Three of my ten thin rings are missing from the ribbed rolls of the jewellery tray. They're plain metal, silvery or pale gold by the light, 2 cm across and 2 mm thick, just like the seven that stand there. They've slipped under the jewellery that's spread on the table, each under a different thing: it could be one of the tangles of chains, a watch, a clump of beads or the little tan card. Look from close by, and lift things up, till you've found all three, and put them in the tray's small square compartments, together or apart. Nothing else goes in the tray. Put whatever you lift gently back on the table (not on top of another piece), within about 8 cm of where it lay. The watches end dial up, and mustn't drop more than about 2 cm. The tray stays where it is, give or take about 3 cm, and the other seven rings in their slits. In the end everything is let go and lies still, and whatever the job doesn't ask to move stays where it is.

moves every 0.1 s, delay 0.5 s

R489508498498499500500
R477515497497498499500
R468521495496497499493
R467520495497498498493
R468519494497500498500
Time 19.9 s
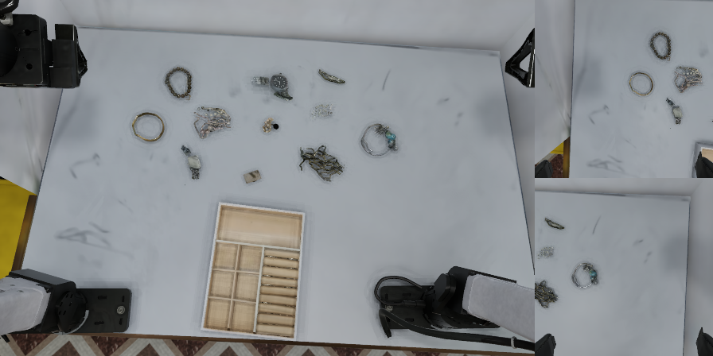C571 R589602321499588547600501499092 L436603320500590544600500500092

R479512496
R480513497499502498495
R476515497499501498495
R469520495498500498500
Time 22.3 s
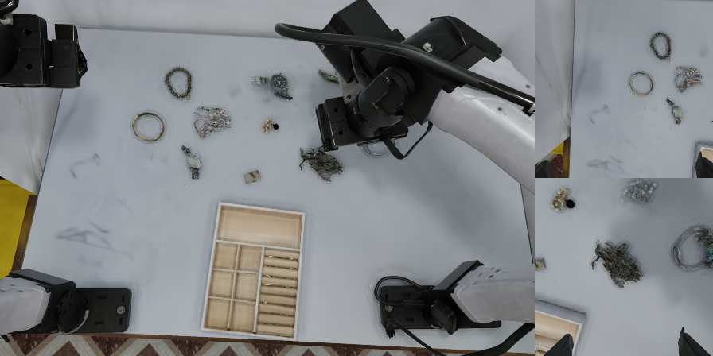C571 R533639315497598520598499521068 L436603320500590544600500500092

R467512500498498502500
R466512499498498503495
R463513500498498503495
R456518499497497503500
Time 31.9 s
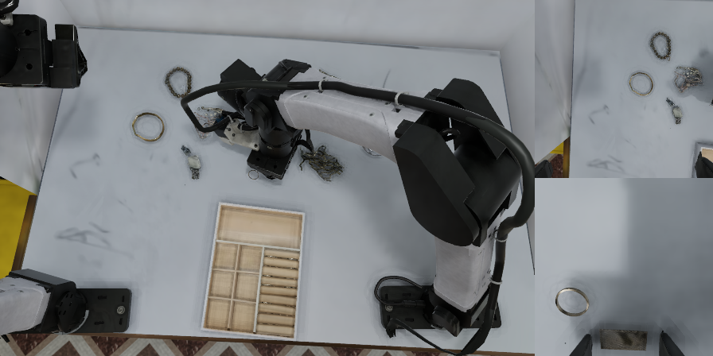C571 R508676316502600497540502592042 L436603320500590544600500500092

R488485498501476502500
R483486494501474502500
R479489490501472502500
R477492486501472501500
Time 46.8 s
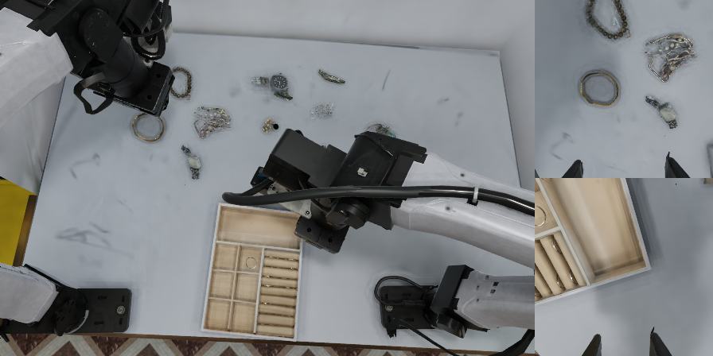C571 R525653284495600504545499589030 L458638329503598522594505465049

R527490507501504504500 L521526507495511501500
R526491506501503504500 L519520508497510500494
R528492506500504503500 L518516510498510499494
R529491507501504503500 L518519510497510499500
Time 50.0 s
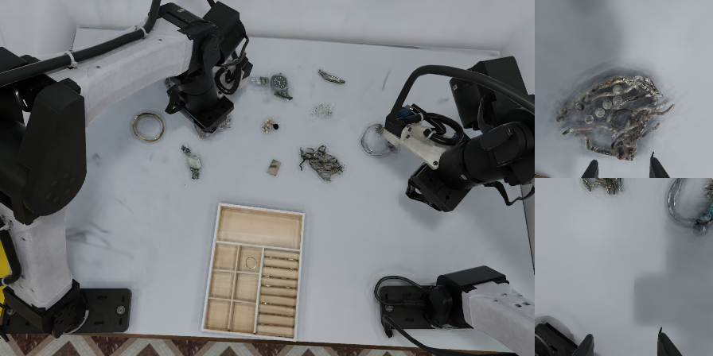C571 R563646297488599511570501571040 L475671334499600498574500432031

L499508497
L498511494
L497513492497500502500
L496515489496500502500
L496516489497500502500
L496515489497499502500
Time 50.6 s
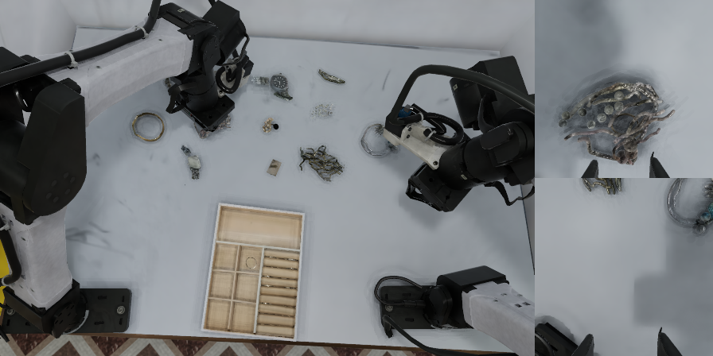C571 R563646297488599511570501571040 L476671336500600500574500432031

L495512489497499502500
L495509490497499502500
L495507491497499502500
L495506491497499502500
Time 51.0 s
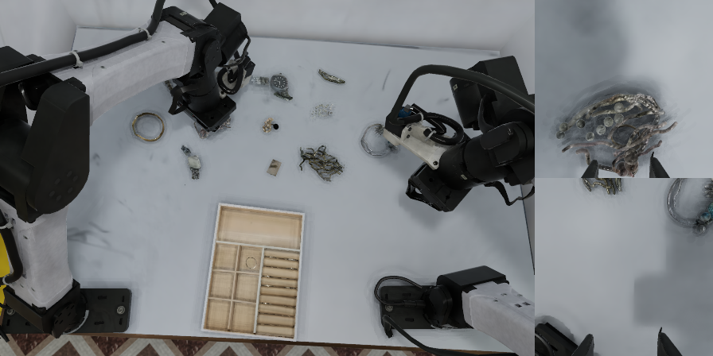C571 R563646297488599511570501571040 L476673336500600501574500432031

L495507491497499502500
L495506491497499502500
L496505493498499502470
L498503496499499501470
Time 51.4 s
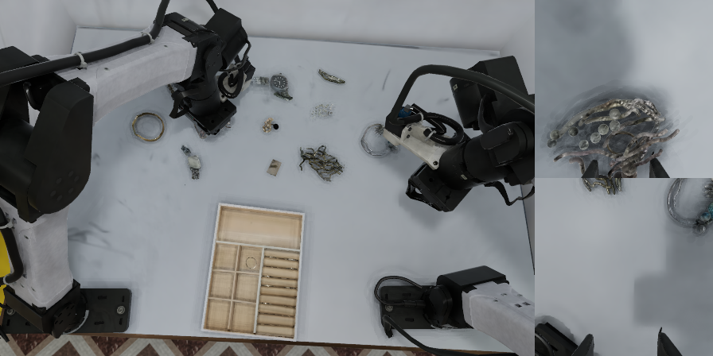C571 R563646297488599511570501571040 L476675336500600501573500432031

L498502497499499501483
L498502497499500501483
L498502497499500501483
L499495498
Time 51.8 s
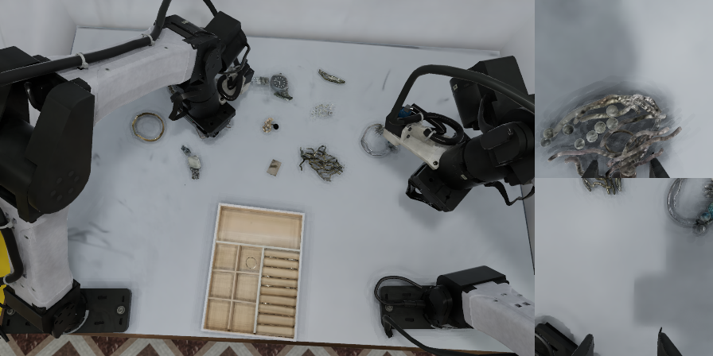C571 R563646297488599511570501571040 L476676334499600499573500432024

L500488499
L501474501
L504459507
L507450514505500497490
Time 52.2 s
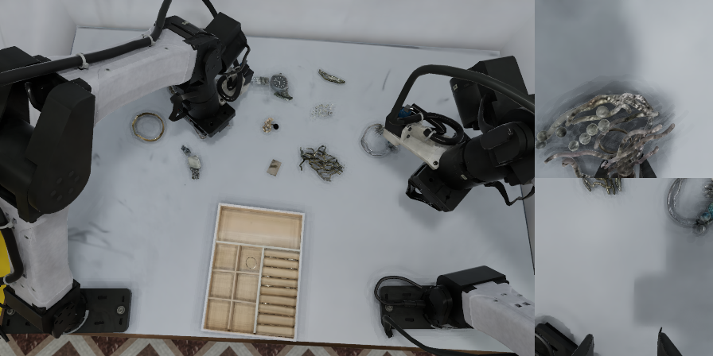C571 R563646297488599511570501571040 L476676334499600499574500433018

L509447516507500496490
L508458515508500495490
L507468514508500495490
L506474511507500496490
L505475511507500496490
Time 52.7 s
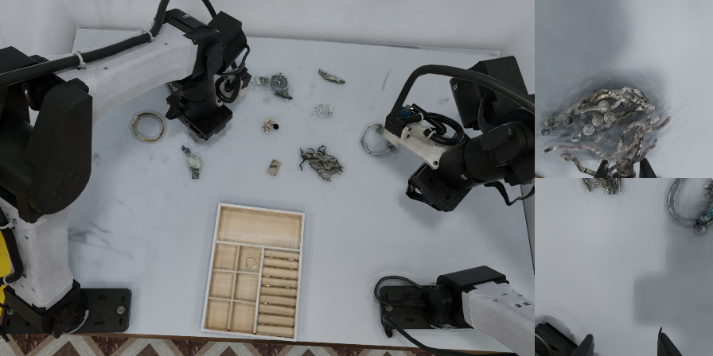C571 R563646297488599511570501571040 L474672331495600492574499432018

L506476511507500495490
L506476511507500495490
L505478509507500496490
L502485506505500497490
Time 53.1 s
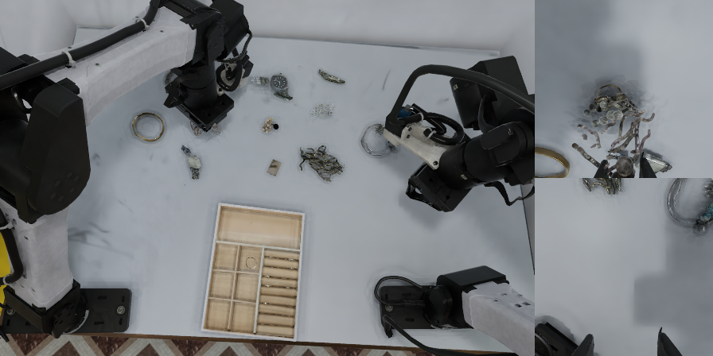C571 R563646297488599511570501571040 L474666332495600492574499432018

L500493503
hold
L499502500
L499503500
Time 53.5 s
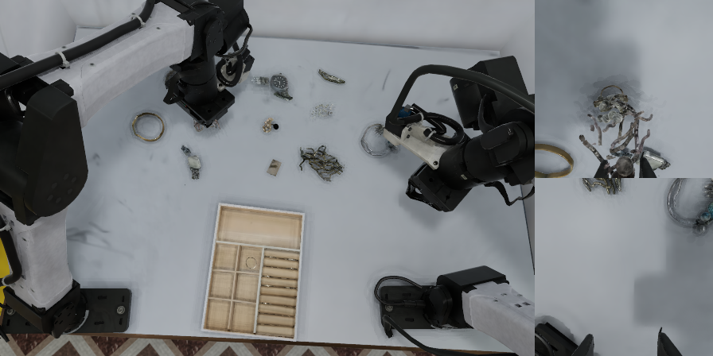C571 R563646297488599511570501571040 L476663333497600496574499432018

L499503500
L499502500
L499503499
L500503499
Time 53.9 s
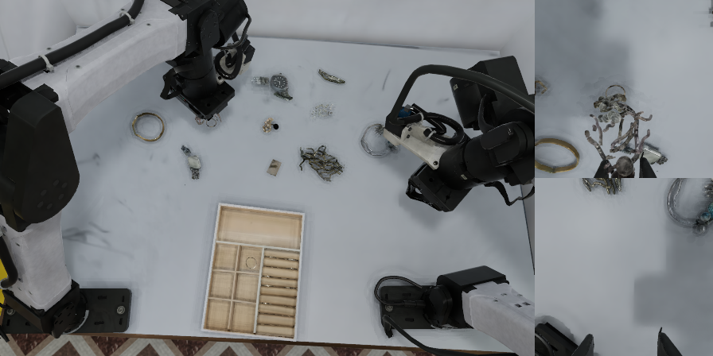C571 R563646297488599511570501571040 L476659334499600499574500432018

L500502499
L499502499
L499502500
L500502499
L500502499
L500502499
L499502500
L505502512
L511503524
L518504536
L519507539
L514507530
L509512524
L506515519
L501522510
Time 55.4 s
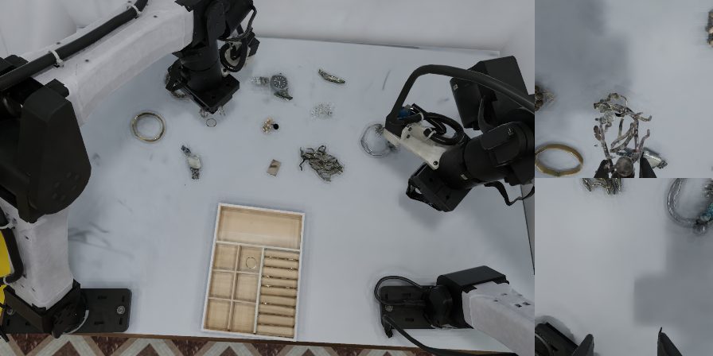C571 R563646297488599511570501571040 L479659339499600499574500432018

L496528501
L492530494
L490526489
L490520490
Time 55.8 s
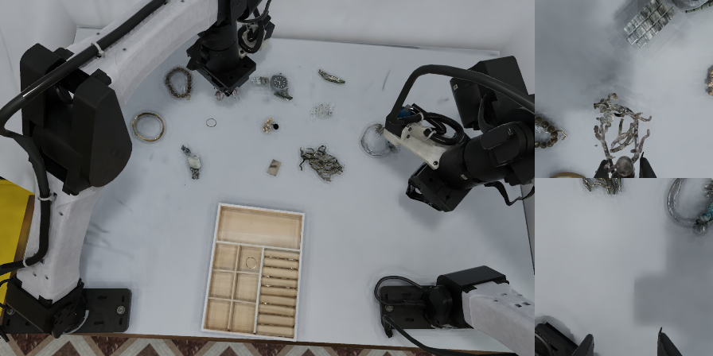C571 R563646297488599511570501571040 L485660348499600500573500432018

L492513491
L492509493
L493508494
L495503498
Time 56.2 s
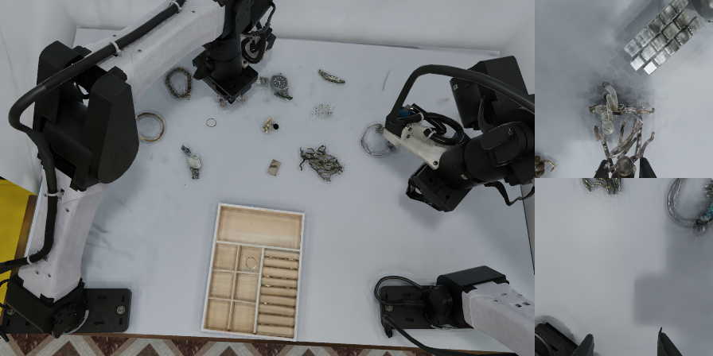C571 R563646297488599511570501571040 L485671347498600498573500432018

L496502498
L496502498
L496502498
L496502498499500501514
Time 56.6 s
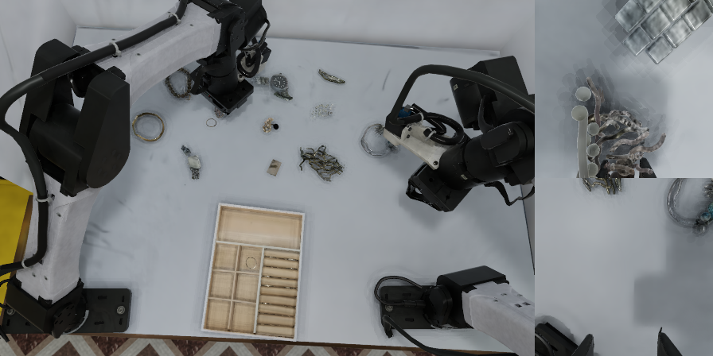C571 R563646297488599511570501571040 L483675345499600499573500432018

L496502499499500501514
L497501500499500501511
hold
hold
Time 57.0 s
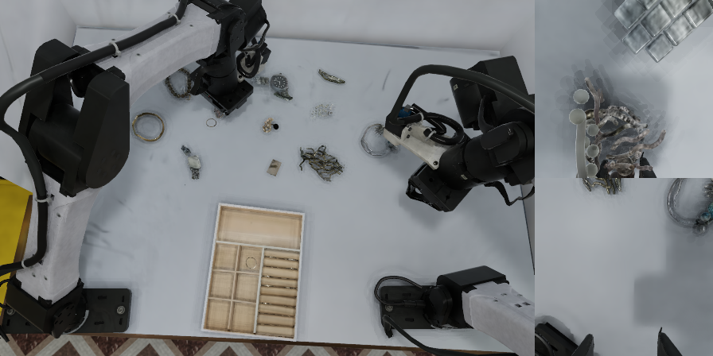C571 R563646297488599511570501571040 L483675345499600499573500432018

L501499502
L501490502501507499500
L501481502501514499500
L497481497501516499509
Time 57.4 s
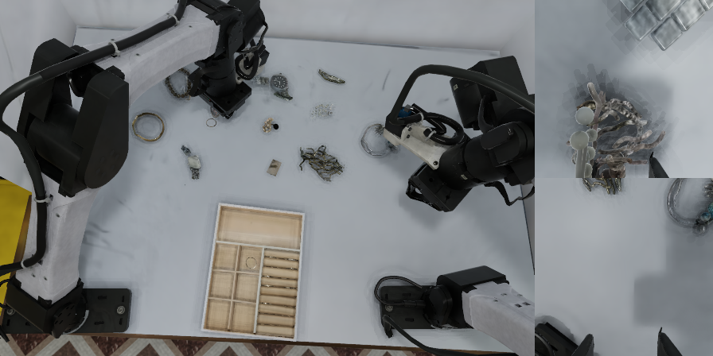C571 R563646297488599511570501571040 L482676344498600498573500432030

L495484494503515498509
L492486490503512498505
L492487489503510498500
L496490494503507498500
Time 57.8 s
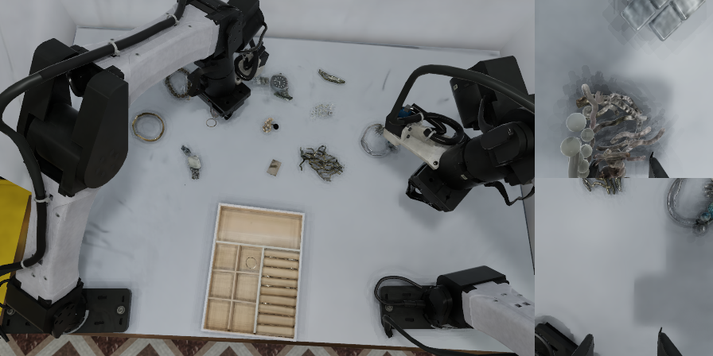C571 R563646297488599511570501571040 L482675344498600497571499430030

L498495497502507499500
L499499498502507499500
L498501498502508499500
L498501498502508499500
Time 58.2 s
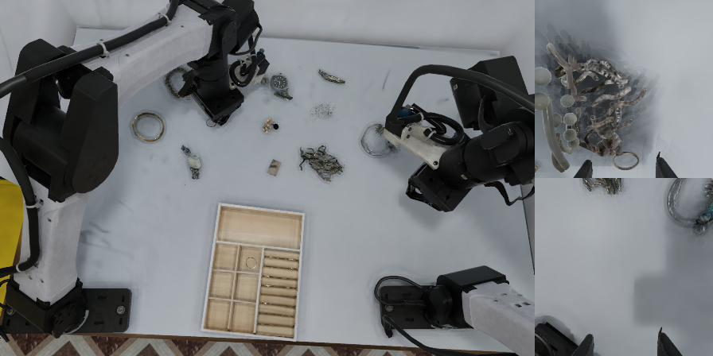C571 R563646297488599511570501571040 L479673340497600496561498421039

L499499499503508499500
L499496500503507498500
L500494500503505498500
L500492501503503499500
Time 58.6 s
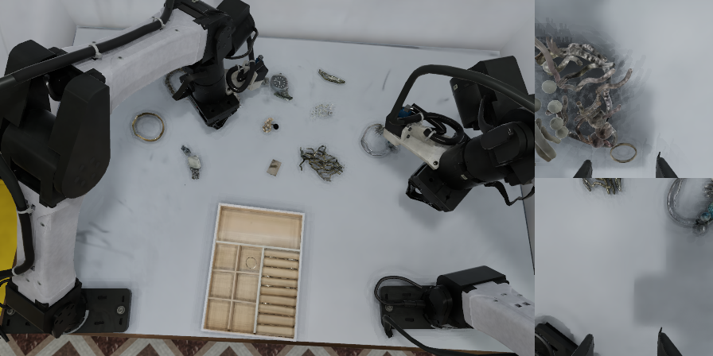C571 R563646297488599511570501571040 L478674339497600496555498417039

L501492501503501499500
L501492502503500499500
L501492501
L501493502
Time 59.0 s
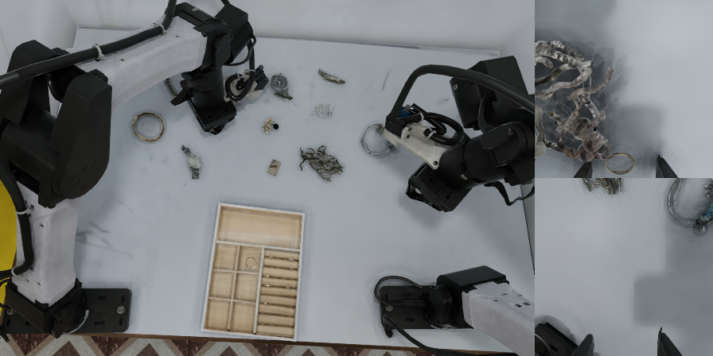C571 R563646297488599511570501571040 L477676338497600496549498413039

L501496501
hold
hold
hold
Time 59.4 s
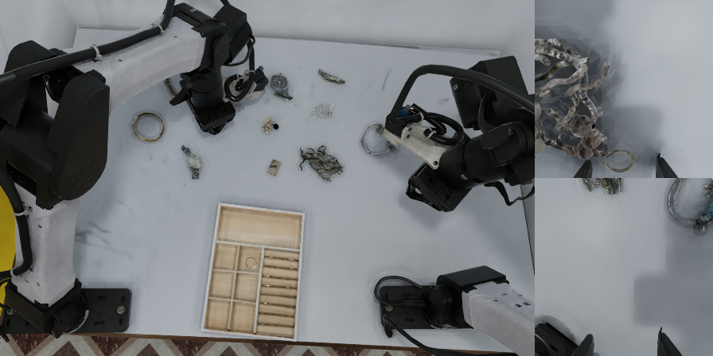C571 R563646297488599511570501571040 L477676338498600496548498412039

hold
hold
L500500500500493500500
L499500500500487500500
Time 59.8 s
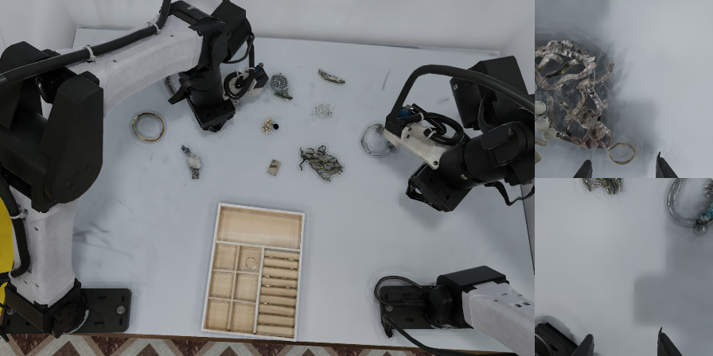C571 R563646297488599511570501571040 L477674338499600498547499412039

L499500499500481500500
L498500499500478500500
L498499500500476500500
L498499501500475500500
L498498501500474500500
L497498501500474500500
L497498501500474500500
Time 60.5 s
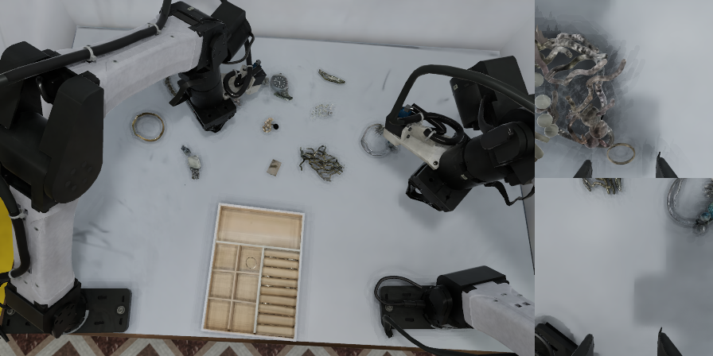C571 R563646297488599511570501571040 L477675338498600498557499418039

L497498501500474500500
L497498501500480500500
L497498501500487500500
L497501501500493500500
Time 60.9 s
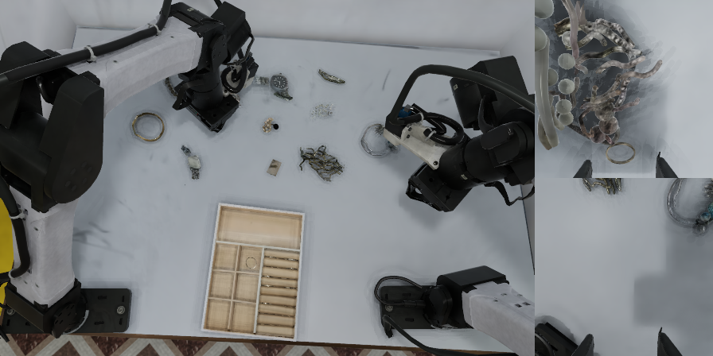C571 R563646297488599511570501571040 L477675338498600498573500432039

L498503500500496500500
L498505500500497500500
L498505500
L498506501
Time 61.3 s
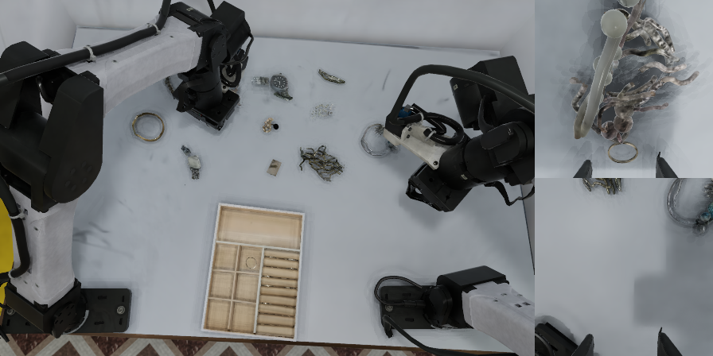C571 R563646297488599511570501571040 L477675338498600497586500449039

L498507501
L498506500
L497505500
L497505500
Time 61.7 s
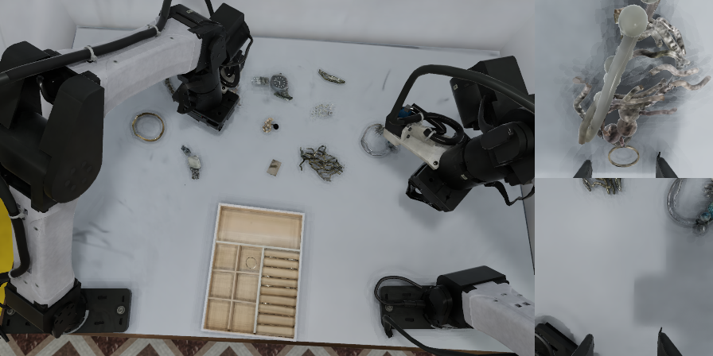C571 R563646297488599511570501571040 L477676338498600498587500451039

L497505500
L497505500
L497505500
L497505500
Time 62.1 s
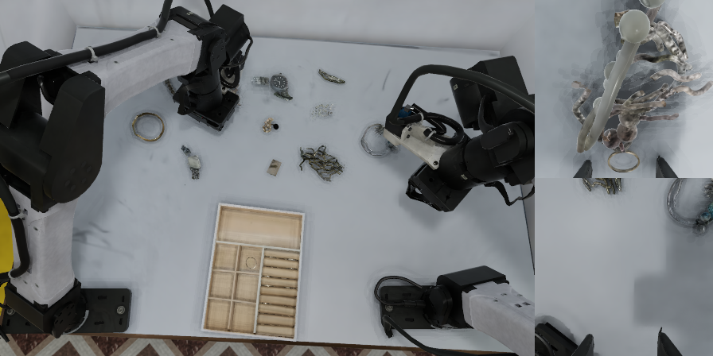C571 R563646297488599511570501571040 L477677338499600498588500452039

L498505499
L498505499
L498505499
L498504499
L498504499
L498504499
L498504499
L498504499
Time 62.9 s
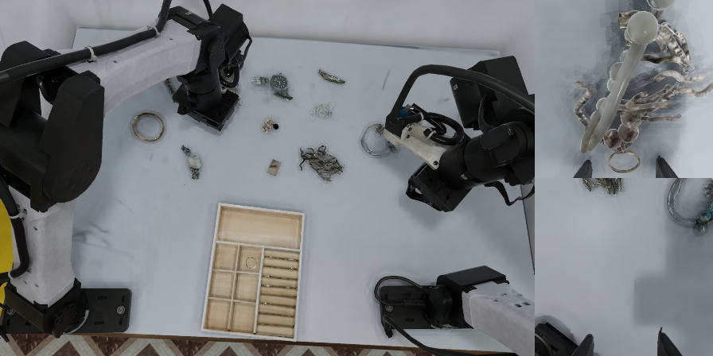C571 R563646297488599511570501571040 L477677338499600498588500453039

L498504499500500501470
L498504499500500501470
L496504498499500502487
L496504497498500502492
L497504497499500502492
L497504498499500502492
L497495497
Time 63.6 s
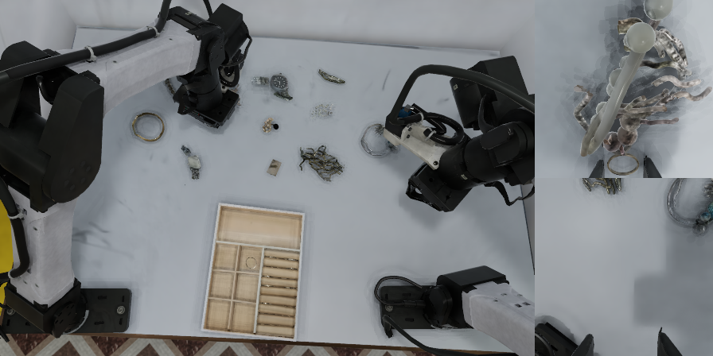C571 R563646297488599511570501571040 L477677338500600499588499453021

L497487497
L499474494499508501490
L505461495501515498490
L514453489504522495490
L521446485507526492490
L524451475508527492490
L525465463506528493490
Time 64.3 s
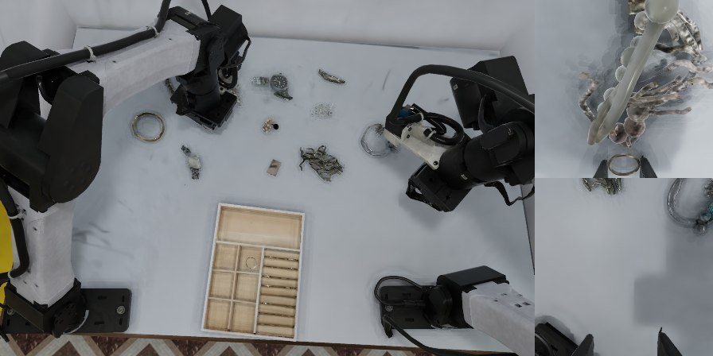C571 R563646297488599511570501571040 L475676336496600496588501453018

L522478466504523495490
L521483467503522494490
L521483467504522493490
L521481470504520493490
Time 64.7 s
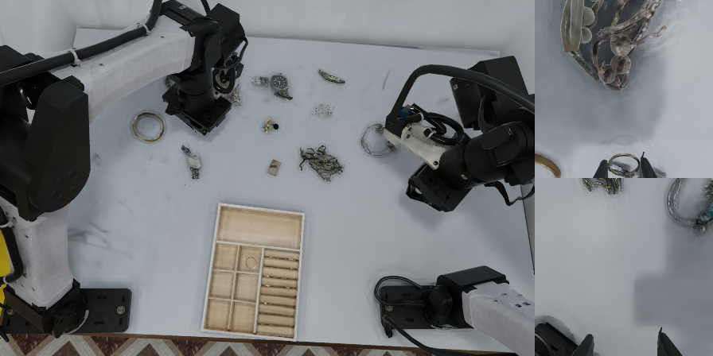C571 R563646297488599511570501571040 L473669331494600494580501440018

L523479469504521493490
L523481467504522493490
L522482469504520493490
L522483467504521492490
